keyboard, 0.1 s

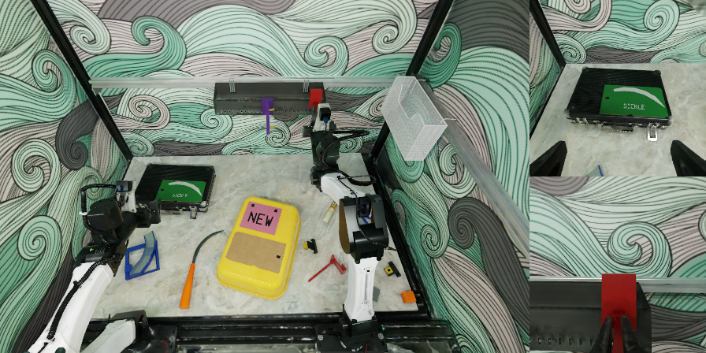R 175 530 740, -5 -40 91, 100 -2 4, 6. L -383 680 461, -1 42 91, 100 1 1, 91. Camera 908, 0 77 64, 100 0 0

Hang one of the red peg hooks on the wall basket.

R> f1 w2 x6
